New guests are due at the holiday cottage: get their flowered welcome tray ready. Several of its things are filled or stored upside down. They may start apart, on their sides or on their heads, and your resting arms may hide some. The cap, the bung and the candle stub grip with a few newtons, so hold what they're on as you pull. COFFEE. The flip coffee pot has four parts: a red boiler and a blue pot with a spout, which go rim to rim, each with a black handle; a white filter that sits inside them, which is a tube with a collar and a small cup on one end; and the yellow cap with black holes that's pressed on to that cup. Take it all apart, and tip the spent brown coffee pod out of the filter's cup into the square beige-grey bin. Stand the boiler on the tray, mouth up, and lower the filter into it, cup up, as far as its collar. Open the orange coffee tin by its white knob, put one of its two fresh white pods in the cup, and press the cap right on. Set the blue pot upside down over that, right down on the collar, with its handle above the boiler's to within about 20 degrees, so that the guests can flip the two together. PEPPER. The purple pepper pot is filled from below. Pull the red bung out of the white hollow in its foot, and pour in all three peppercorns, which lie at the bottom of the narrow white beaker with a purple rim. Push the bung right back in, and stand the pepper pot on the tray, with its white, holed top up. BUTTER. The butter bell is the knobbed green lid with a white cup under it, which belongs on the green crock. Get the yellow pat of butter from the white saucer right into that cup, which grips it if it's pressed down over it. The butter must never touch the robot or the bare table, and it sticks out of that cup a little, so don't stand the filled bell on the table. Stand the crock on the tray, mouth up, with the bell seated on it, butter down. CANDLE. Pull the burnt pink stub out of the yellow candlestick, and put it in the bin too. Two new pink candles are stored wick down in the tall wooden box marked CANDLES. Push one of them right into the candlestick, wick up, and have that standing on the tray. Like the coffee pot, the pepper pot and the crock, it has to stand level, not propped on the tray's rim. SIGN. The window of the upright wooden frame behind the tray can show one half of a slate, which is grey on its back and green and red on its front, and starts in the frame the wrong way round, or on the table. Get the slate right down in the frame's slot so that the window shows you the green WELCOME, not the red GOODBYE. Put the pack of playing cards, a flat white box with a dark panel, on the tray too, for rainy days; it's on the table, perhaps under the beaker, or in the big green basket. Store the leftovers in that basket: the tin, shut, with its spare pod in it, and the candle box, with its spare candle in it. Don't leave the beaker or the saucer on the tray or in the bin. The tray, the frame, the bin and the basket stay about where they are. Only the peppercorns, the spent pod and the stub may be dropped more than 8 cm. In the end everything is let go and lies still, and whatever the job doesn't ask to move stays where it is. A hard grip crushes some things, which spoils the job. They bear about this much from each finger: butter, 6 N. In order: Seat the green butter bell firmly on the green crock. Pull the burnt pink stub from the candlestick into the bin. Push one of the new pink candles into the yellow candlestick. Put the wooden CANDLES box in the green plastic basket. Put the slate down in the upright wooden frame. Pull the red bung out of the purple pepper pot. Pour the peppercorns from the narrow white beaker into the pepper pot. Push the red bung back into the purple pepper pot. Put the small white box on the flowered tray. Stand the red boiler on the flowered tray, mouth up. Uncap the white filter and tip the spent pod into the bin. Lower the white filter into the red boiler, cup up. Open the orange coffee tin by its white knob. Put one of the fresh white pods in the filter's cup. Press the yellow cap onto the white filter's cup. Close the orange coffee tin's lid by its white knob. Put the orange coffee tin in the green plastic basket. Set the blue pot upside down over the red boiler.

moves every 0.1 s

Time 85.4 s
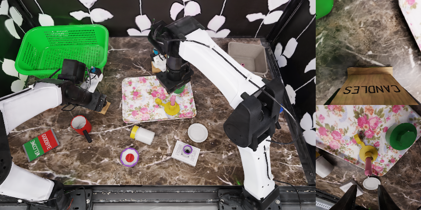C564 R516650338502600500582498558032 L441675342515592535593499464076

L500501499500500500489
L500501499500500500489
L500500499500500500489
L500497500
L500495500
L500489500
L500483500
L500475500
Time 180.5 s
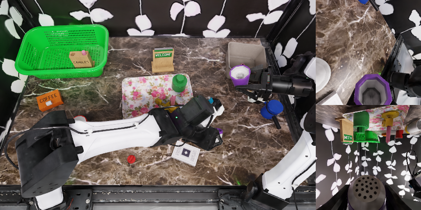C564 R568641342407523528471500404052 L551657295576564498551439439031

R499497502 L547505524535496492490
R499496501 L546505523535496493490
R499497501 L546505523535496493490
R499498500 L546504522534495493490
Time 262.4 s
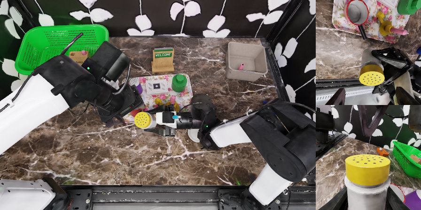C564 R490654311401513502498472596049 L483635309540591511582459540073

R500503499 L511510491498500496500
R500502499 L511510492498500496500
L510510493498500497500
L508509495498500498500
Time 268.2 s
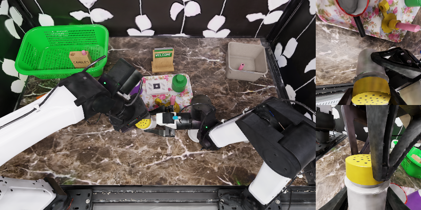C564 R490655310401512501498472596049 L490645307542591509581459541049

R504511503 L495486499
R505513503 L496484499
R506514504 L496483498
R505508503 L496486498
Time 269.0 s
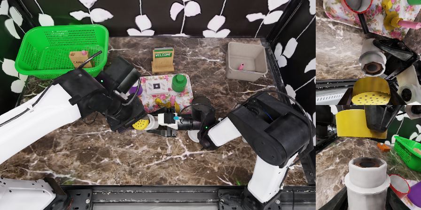C564 R492661312401514502499475597049 L488642305540591507582461542049

L498485501503500497490
R501497499 L498488502503500498490
R501497499 L498489501503500498490
R501498499 L498489502503500498490
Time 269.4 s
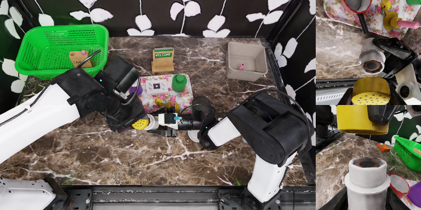C564 R492661312401513502498474597049 L488642305540591507582461542049

R500498499 L499489502503500498490
L499490502503500498490
L500493502
L500497501
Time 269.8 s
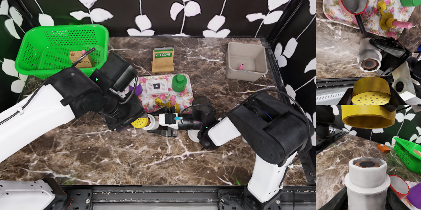C564 R492661312401513501498474596049 L488639305542590509581458541049

hold
hold
hold
R508496501500502500490 L492507500499501502490
R516492502500505499490 L484514500498502503490
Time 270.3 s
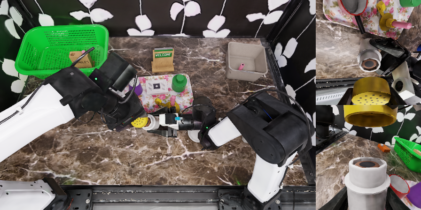C564 R493661312401513502499475597049 L487639306542590510581458541049

R528486504501508499490 L474524500496504506490
R533477507502510499490 L468532496494506508490
R536476509502511499490 L466536494493507509490
R537480509501511498490 L466537492492508510490
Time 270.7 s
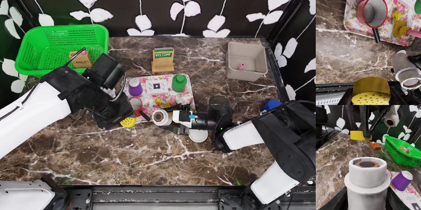C564 R504655315402513514510472595049 L477646308535593506585465540049

R538486509499511497490 L466537492492509510490
R538489509498511497490 L466538492491509510490
R538491510497511497490 L465541492490509510490
R538493510497511497490 L464542492490509511490
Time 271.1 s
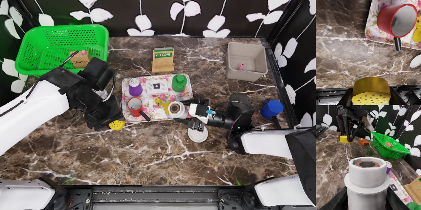C564 R518649320405514529523469592049 L467654309528596500589474537049

R538495512497510497490 L463541492490509511490
R537496512497510497490 L462539492491510511490
R536497513496510497490 L461538491491510512490
R535495514497510497490 L460538491491510512490
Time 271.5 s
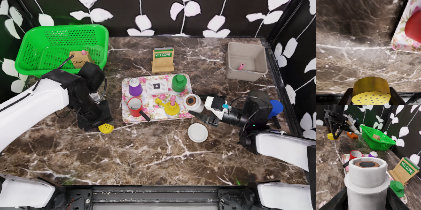C564 R531648325411517542536470589049 L455664309520598492593484532049

R535493517498510498490 L461539491491509512490
R535491520500509498490 L462540492491509511490
R535490521500509498490 L473541492493507508490
R534490522501509498490 L484540493495505506490
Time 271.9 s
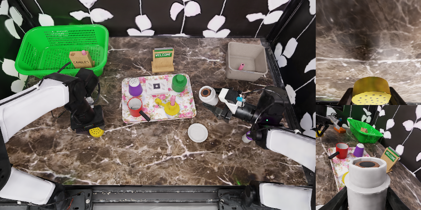C564 R544647332418519553547469583049 L446674309510598485596494528049

R534491522500509498490 L493535493496504504490
R534493522500510498490 L496531495497502502490
R535495523499510498490 L497522495498501502490
R535495524499510498490 L497516493497501502490
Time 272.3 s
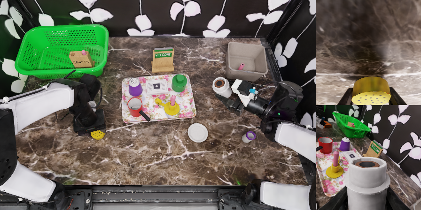C564 R556645339425520563556467576049 L445680309509599486597495525049

R535495526499511498490 L497511492497500502490
R536495527500511498490 L497510490496500502490
R536497527500512498490 L497510489495500502490
R537497529500513498490 L496510488495500502490
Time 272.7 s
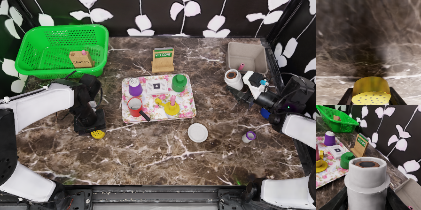C564 R567645347433522571563467570049 L445681309509599486597495525049

R537496530500513498490 L497509489495500502490
R538494533501513497490 L498505493497500502490
R539494534502514497490 L499502497
R538495534502514498490
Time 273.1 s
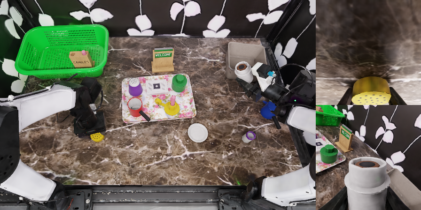C564 R578646356443523579570465562049 L444683307507598483597497525049

R538496534501514498490
R538496536501514498490
R538495537502514498490
R537497537502514498490
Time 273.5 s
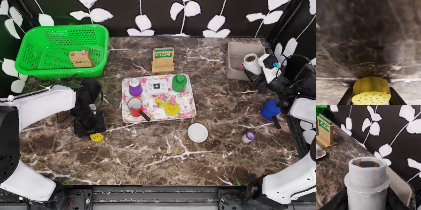C564 R589648365453524585576463553049 L444683307507598483597497525049

R536500537502514499490
R536499537502514498490
R527496528502511499490
R525495525502510499490
